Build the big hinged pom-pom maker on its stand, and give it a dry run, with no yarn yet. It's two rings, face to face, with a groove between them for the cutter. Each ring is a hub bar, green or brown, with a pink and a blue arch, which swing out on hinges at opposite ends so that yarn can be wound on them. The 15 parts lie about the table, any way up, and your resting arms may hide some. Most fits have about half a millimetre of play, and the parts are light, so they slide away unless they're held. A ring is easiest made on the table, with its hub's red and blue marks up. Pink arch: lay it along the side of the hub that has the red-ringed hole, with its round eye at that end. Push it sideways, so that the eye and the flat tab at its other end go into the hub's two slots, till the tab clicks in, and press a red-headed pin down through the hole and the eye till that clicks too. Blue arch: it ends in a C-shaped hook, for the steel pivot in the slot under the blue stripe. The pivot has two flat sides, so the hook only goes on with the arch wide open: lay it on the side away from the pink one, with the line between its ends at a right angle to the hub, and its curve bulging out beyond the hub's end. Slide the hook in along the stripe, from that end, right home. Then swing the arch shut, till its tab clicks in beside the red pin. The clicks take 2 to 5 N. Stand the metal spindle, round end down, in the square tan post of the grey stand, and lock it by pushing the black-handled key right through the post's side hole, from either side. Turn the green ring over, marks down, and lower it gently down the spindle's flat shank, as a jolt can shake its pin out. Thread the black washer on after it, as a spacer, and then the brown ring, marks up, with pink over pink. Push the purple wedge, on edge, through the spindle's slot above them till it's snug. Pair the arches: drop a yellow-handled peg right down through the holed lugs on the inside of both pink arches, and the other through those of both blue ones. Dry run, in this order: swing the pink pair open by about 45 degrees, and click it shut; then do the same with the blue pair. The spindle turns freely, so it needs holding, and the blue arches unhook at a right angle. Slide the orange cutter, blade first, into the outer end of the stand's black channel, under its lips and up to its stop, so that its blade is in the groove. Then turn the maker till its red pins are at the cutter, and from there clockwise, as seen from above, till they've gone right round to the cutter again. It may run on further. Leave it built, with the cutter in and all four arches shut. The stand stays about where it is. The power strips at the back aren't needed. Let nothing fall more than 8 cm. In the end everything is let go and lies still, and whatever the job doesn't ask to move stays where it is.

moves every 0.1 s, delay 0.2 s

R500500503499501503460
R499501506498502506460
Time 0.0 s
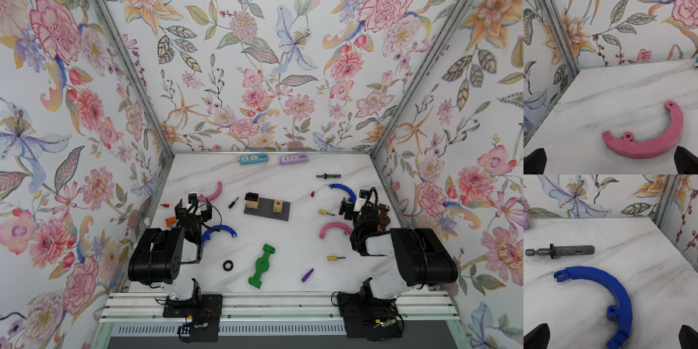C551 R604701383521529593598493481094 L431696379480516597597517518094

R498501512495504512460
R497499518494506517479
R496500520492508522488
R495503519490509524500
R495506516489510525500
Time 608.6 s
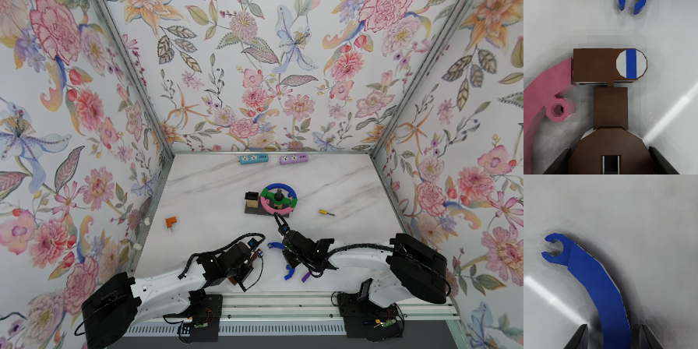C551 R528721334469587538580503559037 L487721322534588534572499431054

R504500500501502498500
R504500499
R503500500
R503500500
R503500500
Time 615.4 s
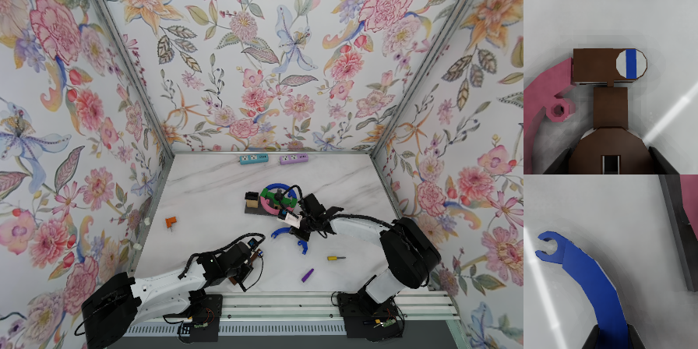C551 R533715353456588519534497594018 L487721322534588534572499431054

R498503495497497502490
R498503495497497502490
R498503495497497502490
R499503496498498502490
R500502497
R500501498
R501502498
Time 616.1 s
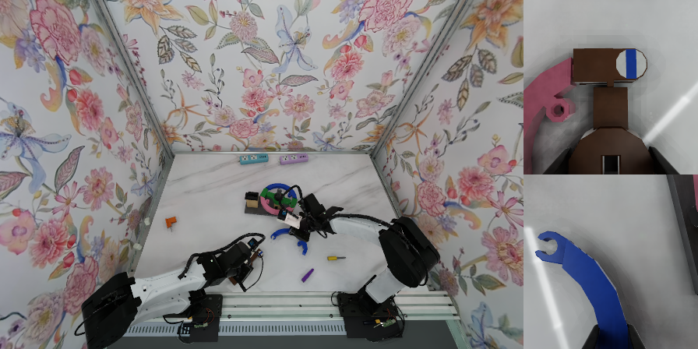C551 R532716352454587517532499595018 L487721322534588534572499431054

R501502498
R501502498
R501502498
R501502498
R501502498
R501502499
R501502499
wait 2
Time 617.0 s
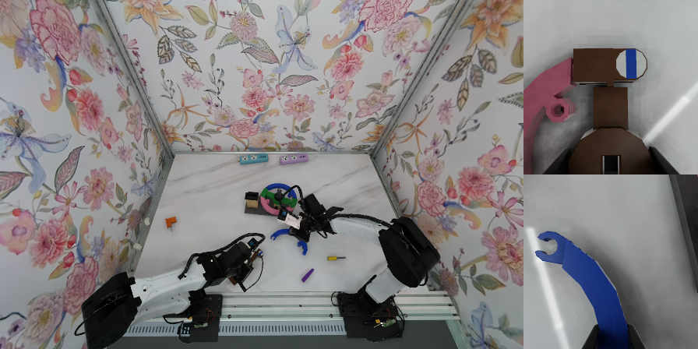C551 R532716352453587516532500595018 L487721322534588534572499431054

L500494500
L500487500
L501475501500498500490
L501468501499496501490
L504477503498489502490
L504490505497482503490
L503505508497477504490
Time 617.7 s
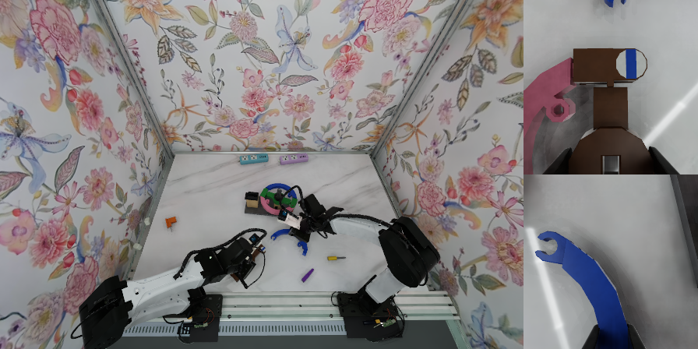C551 R532716352453587516532500595018 L490714323537586536572498431054

L502510511498474504490
L500506511500479502490
L500506511502484500490
L498506510503488499490
L498509508503491500490
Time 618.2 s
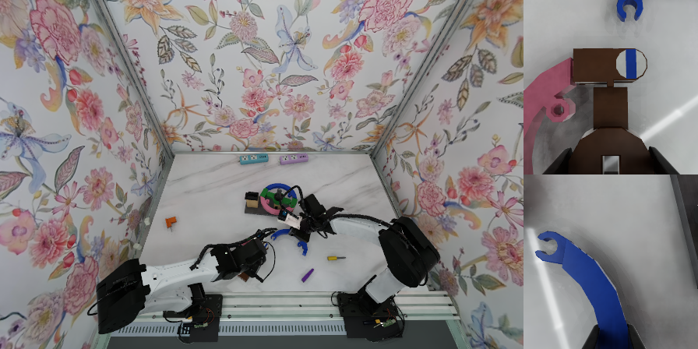C551 R532716352453587516532500595018 L494713324526589538585498447054

L497511505502493501490
L495511504502495502490
L492513503502496503490
L490515502502496503490
L489517500501497504490
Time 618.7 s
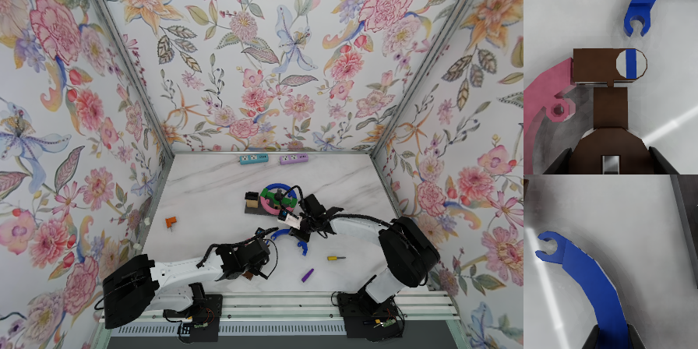C551 R532716352453587516532500595018 L497714326526587541588496452054

L488515500501497504490
L489511500501497504490
L489509500501497503490
L489509500501497504490
L488509500501497504490
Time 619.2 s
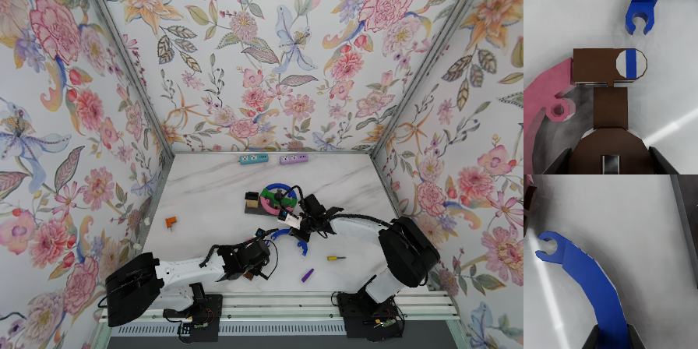C551 R532716352453587516532500595018 L497716327527587542588496453054

L487509499501497504490
L487509499501497505490
L487509499501497505490
L487509500501497505490
L487509500500497505490
L487509500500497505490
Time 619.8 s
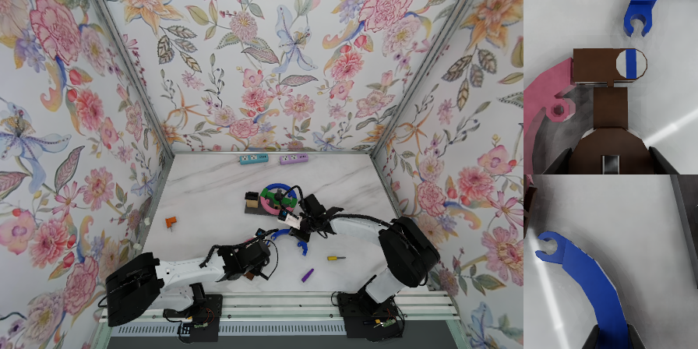C551 R532716352453587516532500595018 L497716327527587542588495453054

L487509500500497505490
L487509500500497504490
L487509500500497504490
L488509499500498504490
L489507500501498504490
L490507500501498504490
L490507500501498504490
L490507500500498504490
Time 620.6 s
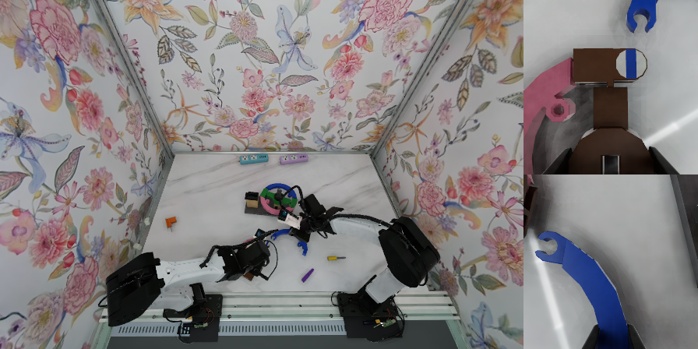C551 R532716352453587516532500595018 L497717327526587542588496453054

L490507500500498503490
L490506500500498503490
L490506500500498503490
L491506499500498503490
L491506499500498503490
L491506499500499503490
L490506500500498503490
L491506499500498503490
L491506499500499503490
L491506499500499503490
L490506499500498503490
L491506499500499503490
L491506499500499503490
L491506499500498503490
L491506499500499503490
L491506499500499503490
L491506499500498503490
L491506499500499503490
L491506499500499503490
L490506499500498503490
L491506499500499503490
L491506499500499503490
L491506499500499503490
L491506499500499503490
L491506499500499503490
L491506499500499503490
L491506499500499503490
L491506499500499503490
L492505499501499503490
L493504500
L493503500
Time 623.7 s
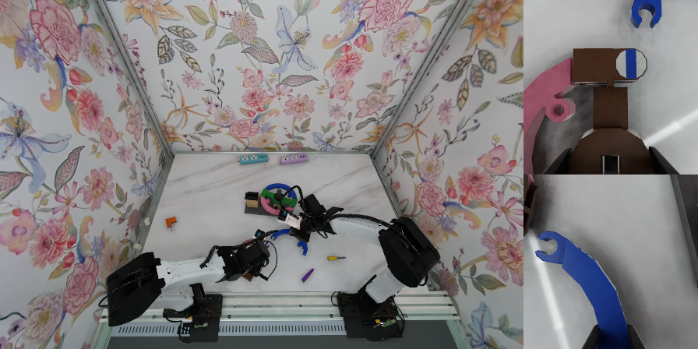C551 R532716352453587516532500595018 L496718326525587542589497454054

L493503501
L493503501
L493503501
L493503500
L494503500
L494503500
L493503501
L493503501
L493505501
L494506500
L494508501
L494509501
L494510502
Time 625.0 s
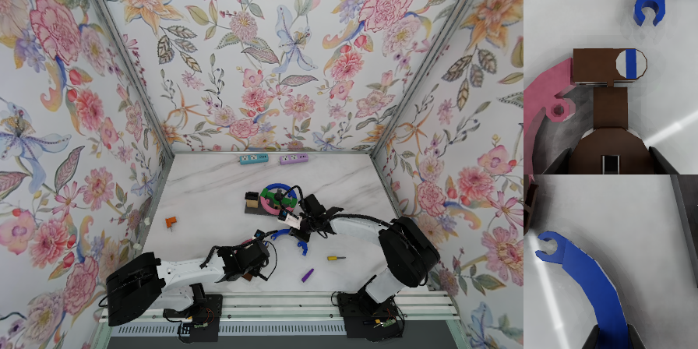C551 R532716352453587516532500595018 L496718327525587542589497454054

L495509501
L496507501
L496504501
L495504502
L494504501
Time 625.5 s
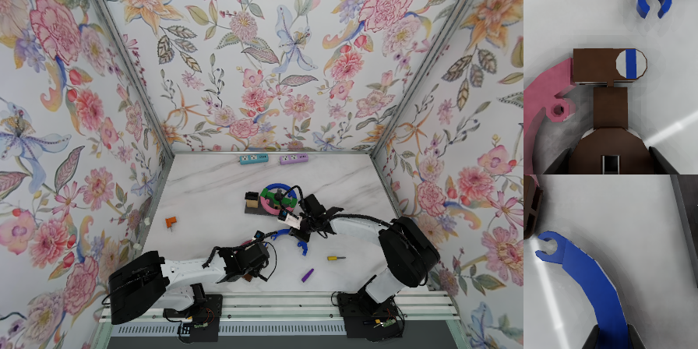C551 R532716352453587516532500595018 L495720326524587542589497454054

L494504501
L494504501
L494504501
L495504501
L495504500
L494504500
L494504501
L494503501
L494503501
L494504501
L494503501
L494503500
L495504500
L494504501
L494503501
L494503501
L494504500
L494504501
L494504501
L494503501
L494504500
L494504500
L494504501
L494504501
L494503501
L494503500
L494503500
L494503500
L494504501
L494504501
L495503501
L496503500
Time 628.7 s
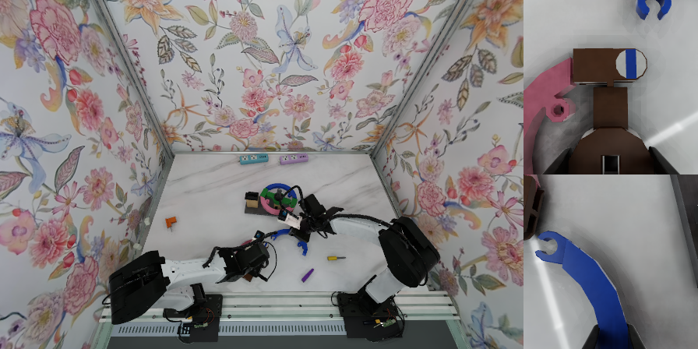C551 R532716352453587516532500595018 L496720327525587542589497454054

L496503500
L496503500
L498501500500499501490
L500500500500500500490
L500500500500500500514
L500500500500500500507
L500500500500500500506
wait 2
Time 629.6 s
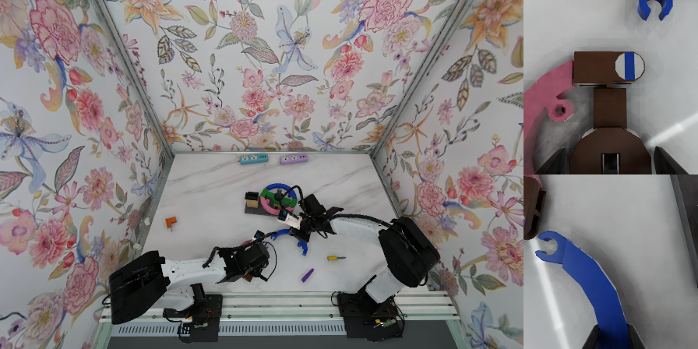C551 R532716352453587516532500595018 L496720327524587543589498454063

hold
hold
L499501499499500500460
L499501499499500500460
L499501499499500500460
L500501498499500500460
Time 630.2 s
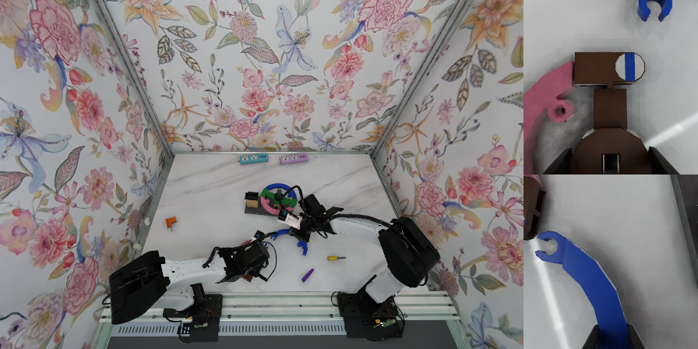C551 R532716352453587516532500595018 L496720327525587543589498454054

L500501498499501500460
hold
hold
hold
hold
L500501498
L500501498
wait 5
R498501499
R496503499
R493506499
R492509499500501500490
R492507499
R493506500
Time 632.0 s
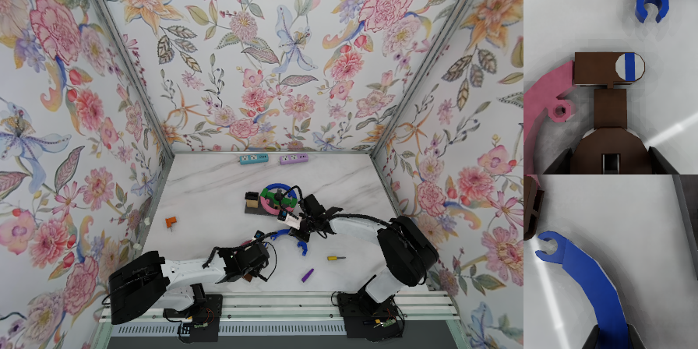C551 R532717352453587515532500595018 L496720327525587543589497454054

R493505501
R493506500
R493507499500502499490
R493507500
R495505501
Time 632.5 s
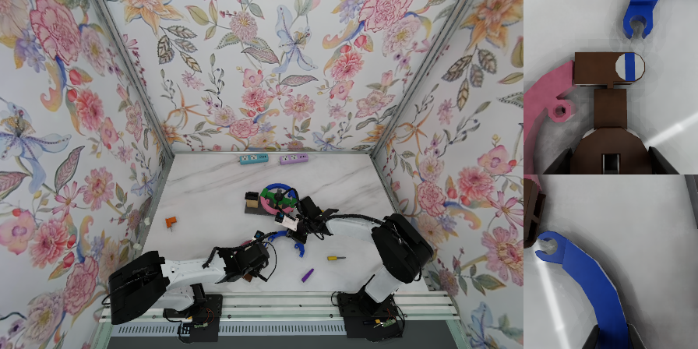C551 R529720351453587515531501595018 L496720327525587543589497454054

R497502502
R497500503502503500490
R498500502
R498500502
hold
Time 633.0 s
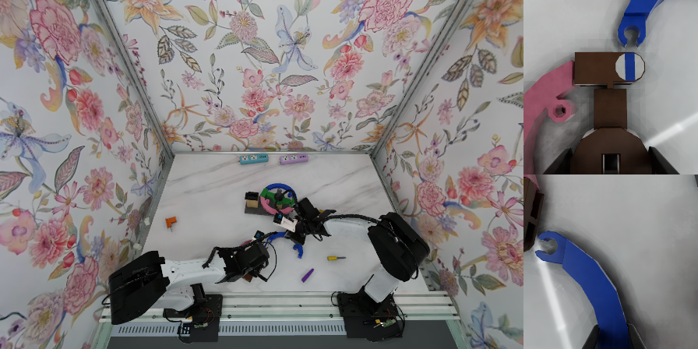C551 R528721351454587515532501595018 L496720327525587543589497454054

hold
R498501499
R497500498
R496500496
R496500496
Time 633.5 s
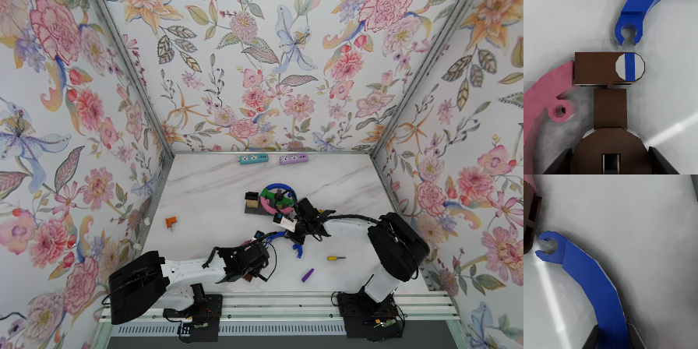C551 R528721351454587515533501594018 L496720327525587543589497454054

R496500495
R497500496
R498500496
R499500497
R499500497
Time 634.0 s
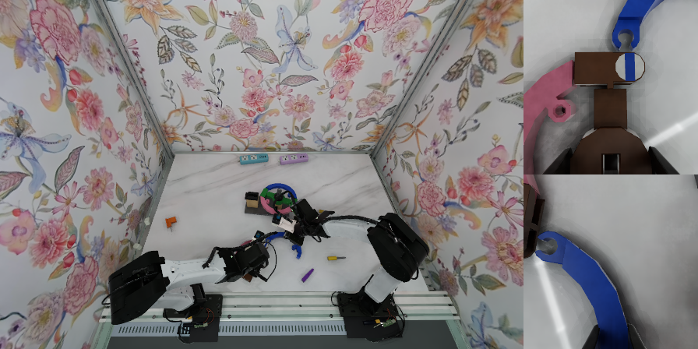C551 R527721351454587516533500594018 L496720327525587543589497454054

R499500497
R499500497
R499500497
R500500497
R500501498
hold
R501501498
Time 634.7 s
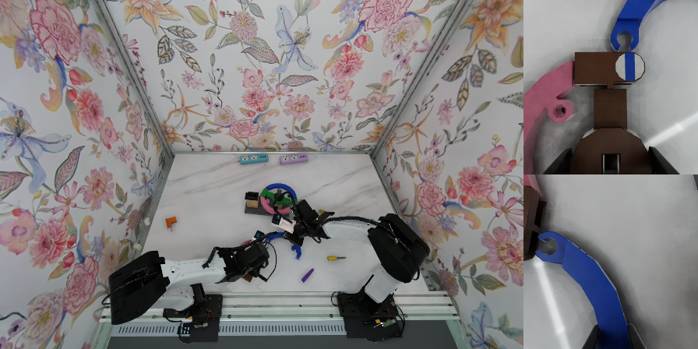C551 R527721350454587517534499594018 L496720327525587543589497454054

hold
R501501498
hold
hold
hold
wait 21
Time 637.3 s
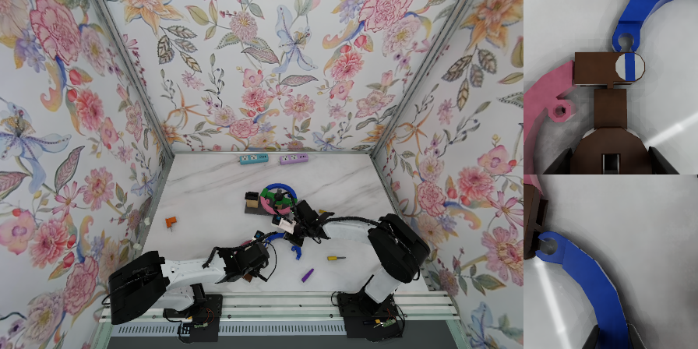C551 R527721350454587517534500594018 L496720327525587543589497454054

hold
R500500499
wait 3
R499500499
hold
R498500498
R498500498
R498500498
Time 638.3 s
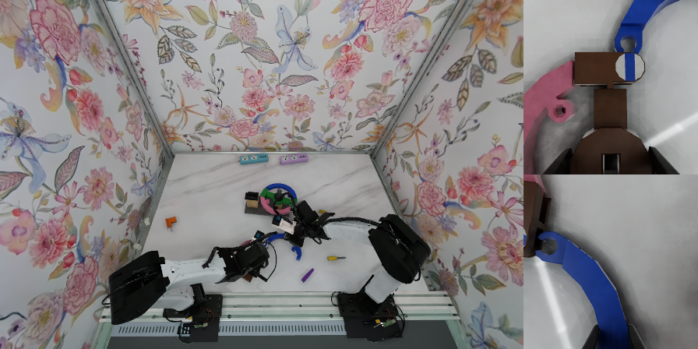C551 R527721349454587516534500594018 L496720327525587543589497454054

R498500499
R498500499
hold
hold
hold
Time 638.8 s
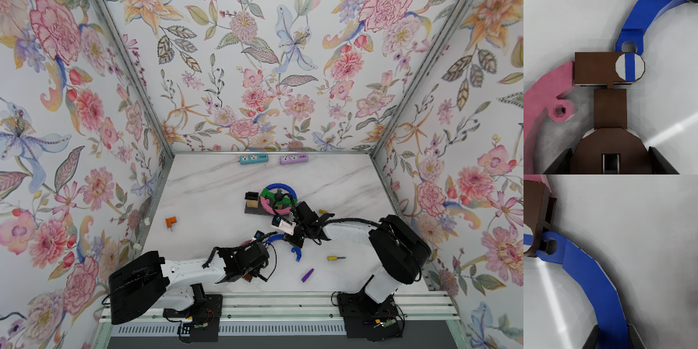C551 R526721348454587516533500594018 L496720327525587543589497454054

hold
hold
hold
hold
hold
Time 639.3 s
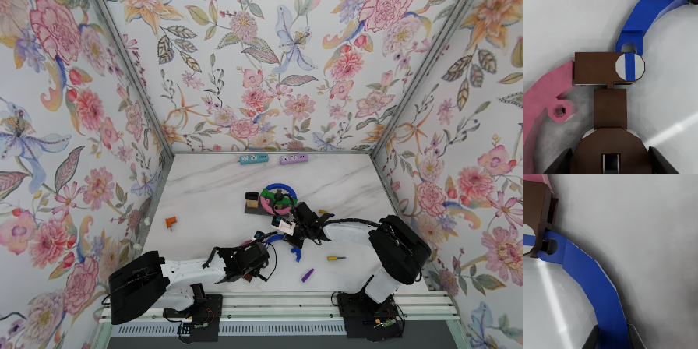C551 R526721348454587516534500594018 L496720327525587543589497454054

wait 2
R499500501
R499500500
R498500499
R498500498
R498500498
R499500497
R499500497
R499500497
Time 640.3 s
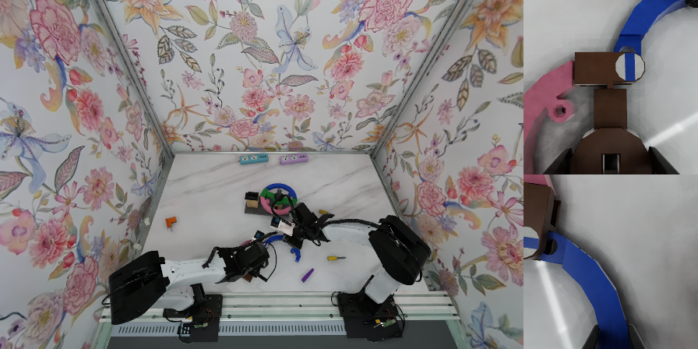C551 R525721347454587517534500594018 L496720327525587543589497454054

R499500497
R499500497
R499500498
R499500498
R499500498
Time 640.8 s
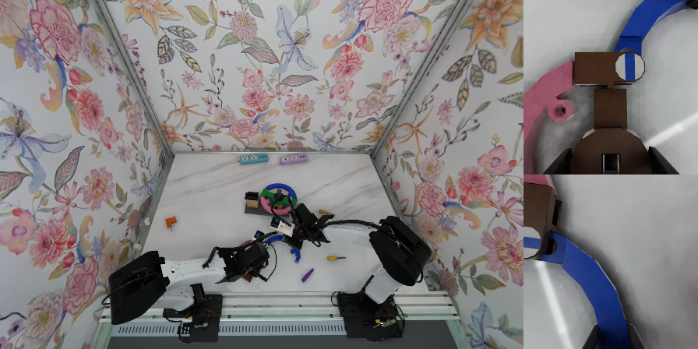C551 R525721347455587517535499594018 L496720327525587543589497454054

R499500498
R499500498
R499500498
R499500498
R499500498
R499500498
R499500498
R499501498
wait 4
R500500499
R499500498
R498500496499499501490
R497500494
R497501493
R496501492
R496501493
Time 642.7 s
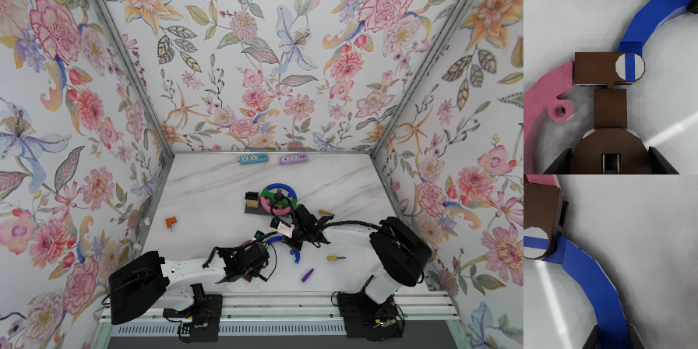C551 R525721346454587517534499594018 L496720327525587543589497454054

R497501494
R498501496
R499501497
R499501497
R499501498
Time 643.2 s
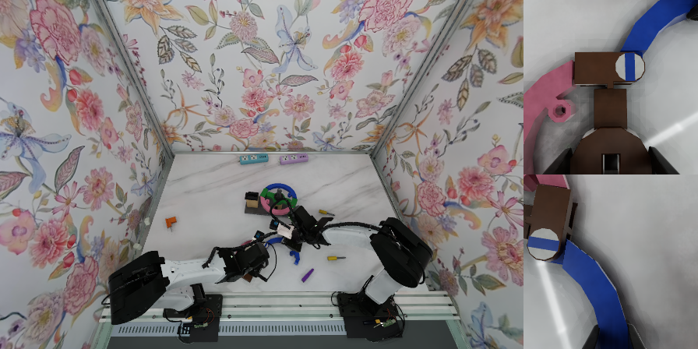C551 R524721345454587517533499595018 L496720327525587543589497454054

R499501498
R499501498
R499501498
R499500498
R499500498
hold
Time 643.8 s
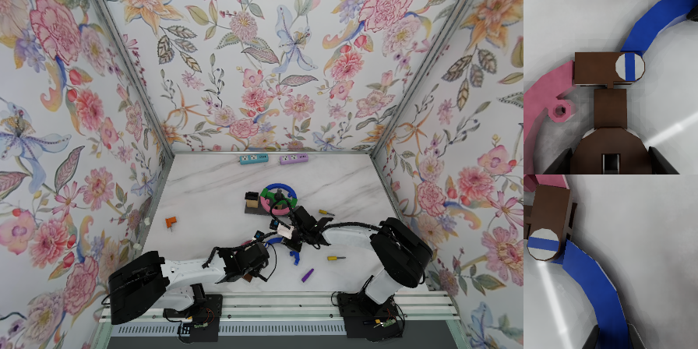C551 R524721345454587517533499594018 L496720327525587543589497454054

hold
R499500499499499500514
R499500499499499500512
R499500499499499500510
R500498505
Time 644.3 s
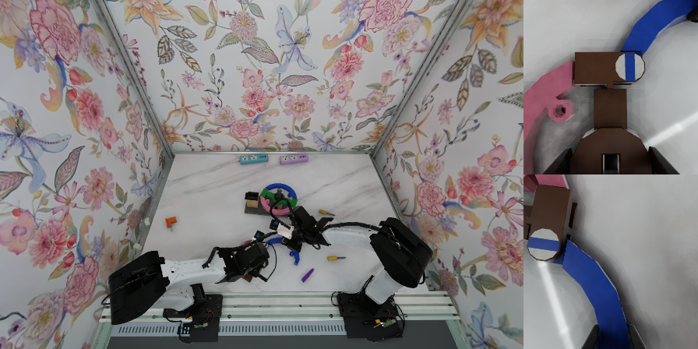C551 R524722344454587516533501594024 L496720327525587543589497454054

R500497508
R500497508
R500497508
R499497508
R499497508
R499497507
R499497507
R498497507
R498497507
R499497507
R498497507
R498497507
R498497507
R499497507
R499497507
R499497504502504501500
R499496502502508501500
R499496498502513501500
R501496495503518500500
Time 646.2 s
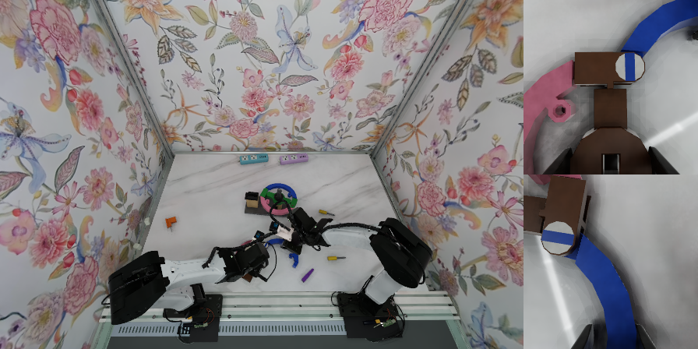C551 R524722342454588514533503594029 L496720327525587543589497454054

R502496492503520500500
R504496493502523500500
R504496495502524500500
R504496497502525500500
R505496500503520500500
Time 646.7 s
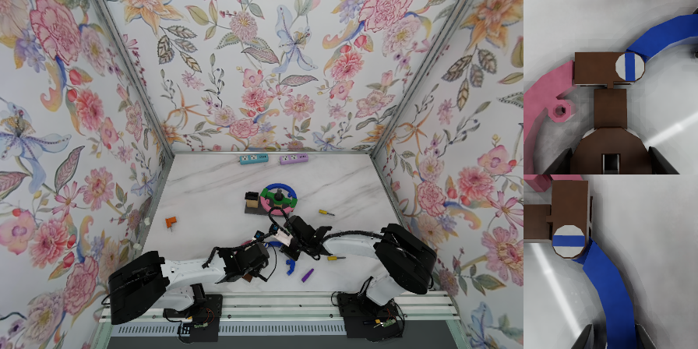C551 R523722338457588522548502588029 L496720327525587543589497454054

R505496500503519500500
R505496500503519501500
R505496499502518500500
R505496498502518500500
R505496498502517500500
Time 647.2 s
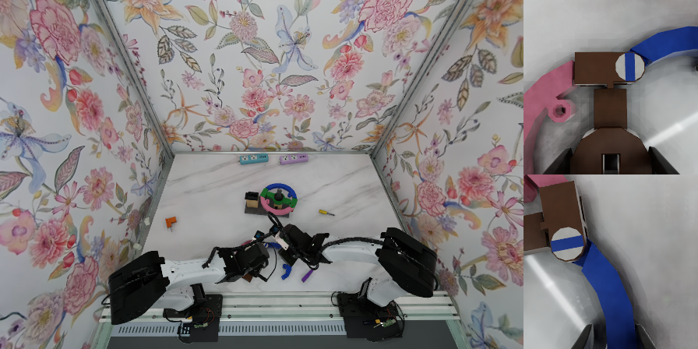C551 R522722335462588530564502577029 L496720327525587543589497454054

R506496500502514500500
R506496502502510500500
R507496504502507499500
R506496504502505499500
R506496504502504498500
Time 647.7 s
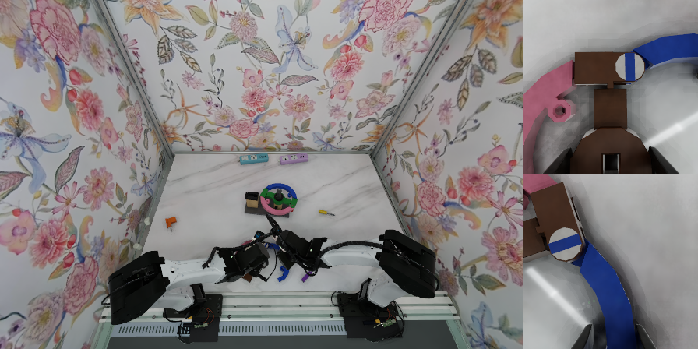C551 R522722333465587534574503567029 L496720327525587543589497454054

R506496504503504498500
R506496504503503498500
R506496504503503498500
R506496504503503498500
R506496504503503498500
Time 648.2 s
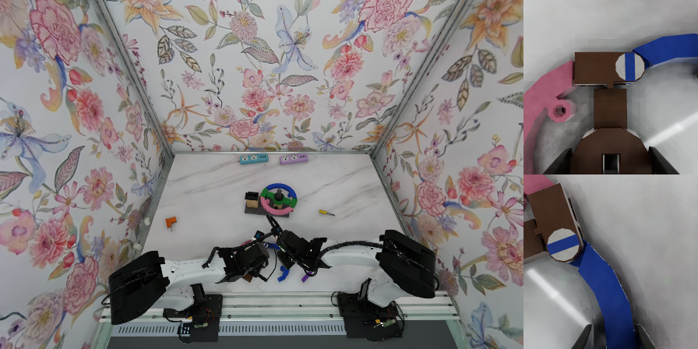C551 R522722333466587534575503567029 L496720327525587543589497454054

R506496504503503498500
R506496504503503498500
R506496504503503498500
R505496504502503499500
R503496503
R500496503
R499496503
R498496504
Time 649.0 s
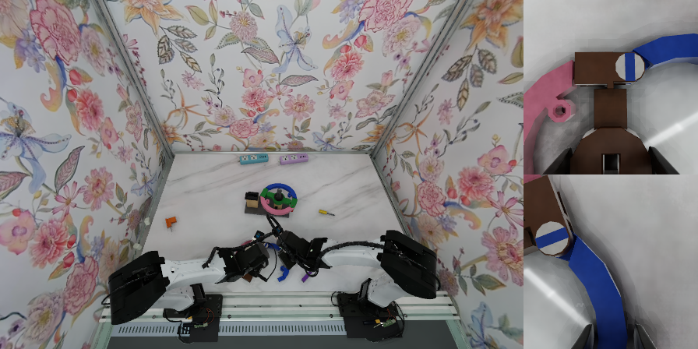C551 R524722333468588536576501565029 L496720327525587543589497454054

R498496504
R498496504
R498496503
R499496503
R499496503
R498496503
R498496503
R498496503
R498496503
R498496503
R498496503
R498496503
R497497503
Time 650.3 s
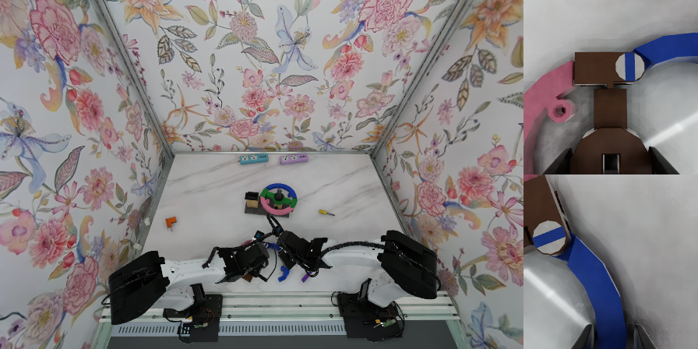C551 R524722333469588536576501565029 L496720327525587543589497454054

R497498502
R497499502
R497499502
R497499502
R497499502
R497499502 L500500500500500500539
R497499501 L500500500500500500539
R498499501 L500499501501499500533
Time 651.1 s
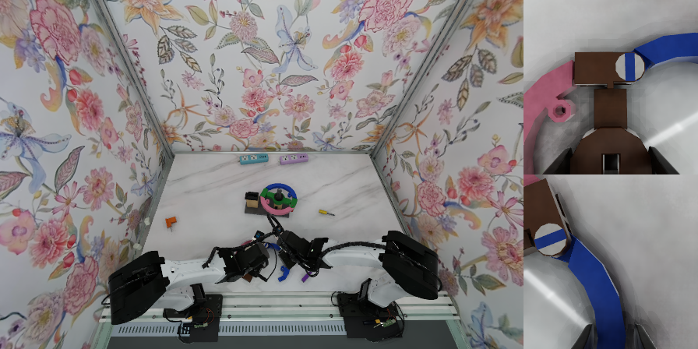C551 R524721333469588536576501564029 L496720327525587542589497454056

L505493505503499497500
L504493505503499498500
L504493505503499498500
L504493505503499498500
L504493505503499497500
L504494506503498498500
L504493505503499498500
L504493505503499497500
L504493506503498498500
L504494505503498498500
L504493505503499498500
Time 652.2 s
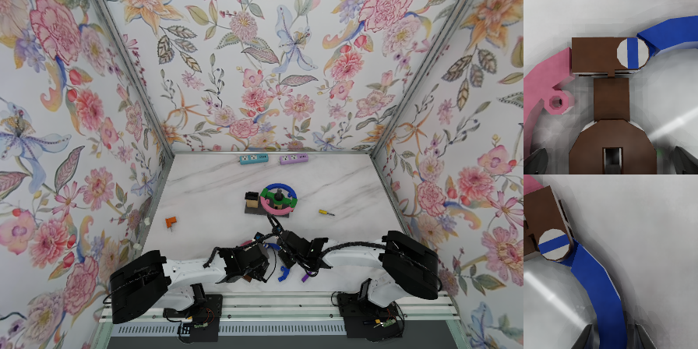C551 R523721334468587537576501564029 L495722325523589540588498453092

L504493506503498498500
L504493506503498498500
L504493506503498497500
L504493506503498498500
L504493506503498498500
L504493506503498498500
L503488505503498497500
L502476502503498498500
L500464499503498498500
L502460499503499497500
L505467502504499495500
L504479505504498496500
L505486505504499497500
L508486507505499496500
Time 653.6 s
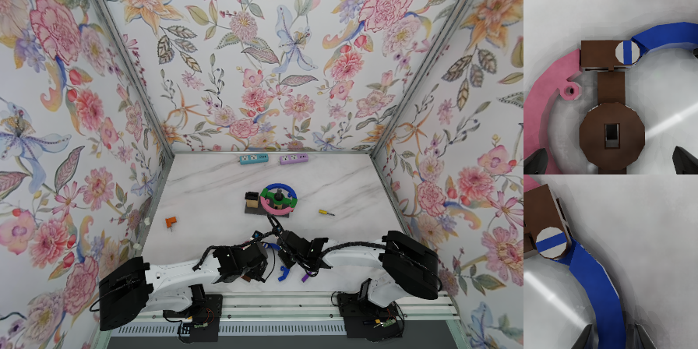C551 R523721334468587537576501564029 L493715323522590539588498453092

L510485508505499495500
L512484508506499494500
L512484509506499494500
L512484509506499494500
L512484510506499494500
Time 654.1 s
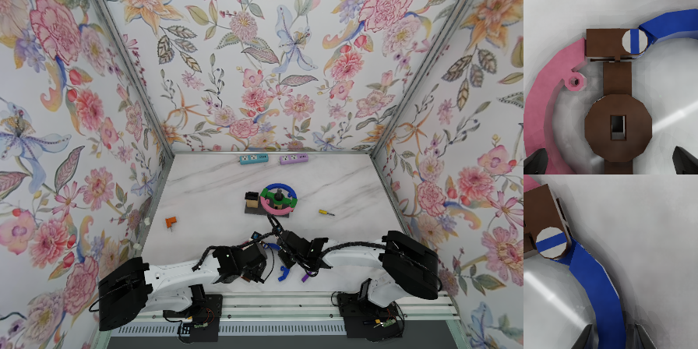C551 R523721334468587537576501565029 L491716322520591538589500453092

L512484510506499494500
L512484510506499494500
L512484510506499494500
L512484510506499494500
L512484509506499494500
L510486507505499494500
L507491505503499495500
L505495503502499497500
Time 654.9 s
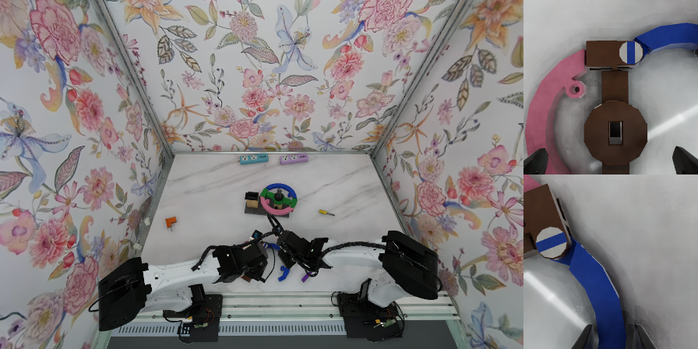C551 R523721334468587537576501565029 L493713324522589540589499454092

L504496502
L504496502
L504496502
L504496502
L504496502
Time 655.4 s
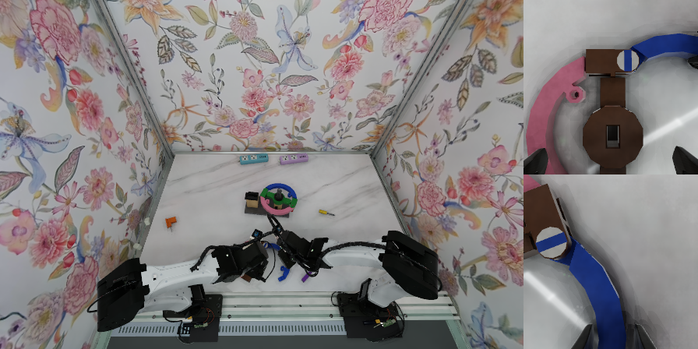C551 R523721334468587537576501565029 L493712324523588542589499454092

L504496502
L504497502
L503497502
L503498501
L502498501
L502498501
L502498501
L502498501
L502498501
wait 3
